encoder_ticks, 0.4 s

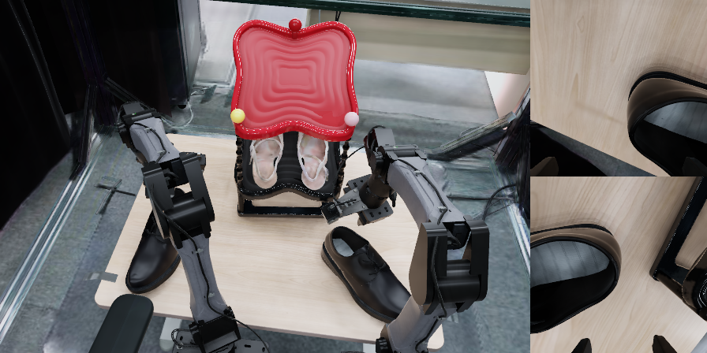R joints 12 87 74 -62 -7 -109, 308 -87 148, 21 19 -96, 82 50 28, 46. L joints 34 110 96 -64 14 109, 363 381 129, 29 -7 -95, -94 -23 -27, 92. Camera -366 54 974, 68 7 -73, 13 -99 1
2188,3038,2894,1339,1965,810,46,2433,3296,3145,1321,2203,3294,92

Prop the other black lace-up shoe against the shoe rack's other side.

2201,3054,2876,1339,1967,786,45,2439,3295,3157,1275,2209,3327,92
